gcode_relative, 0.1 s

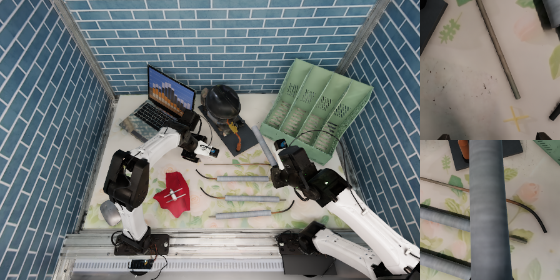R 223 -188 195, 55 17 -82, 27 -96 -2, 18. L 350 85 88, 9 -37 -92, -89 37 -24, 60. Camera -90 36 935, 51 1 -86, 0 -100 -2

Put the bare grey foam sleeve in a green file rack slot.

T1 G91 G1 X19.4 Y0.6 Z-4.0 A-0.4 B0.7 C-6.0 S0.1
T2 G91 G1 X-11.0 Y0.5 Z-3.3 A1.3 B2.0 C-0.1 S49.4
